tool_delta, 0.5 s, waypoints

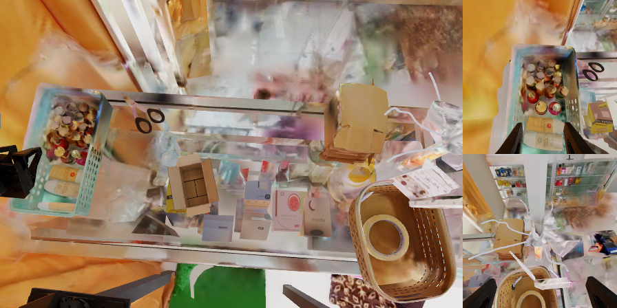R 372 423 65, 10 53 84, 99 -1 -11, 95. L -378 564 171, 7 68 73, 100 0 -9, 45. Camera 739, 0 96 28, 100 0 0

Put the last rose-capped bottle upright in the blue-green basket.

done
